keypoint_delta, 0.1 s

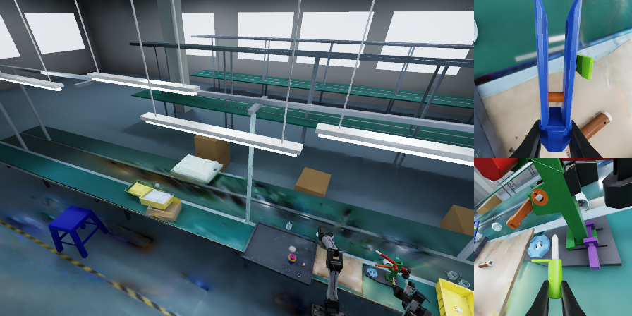R 1145 1655 849, 3 39 92, 85 47 -22, 14. L 774 1660 1169, 52 84 18, 67 -26 -69, 29. Camera 1754, 0 54 84, 100 0 0

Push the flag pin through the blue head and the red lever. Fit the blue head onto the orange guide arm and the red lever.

R500500500478472503453461517 L531492492521471514568456480
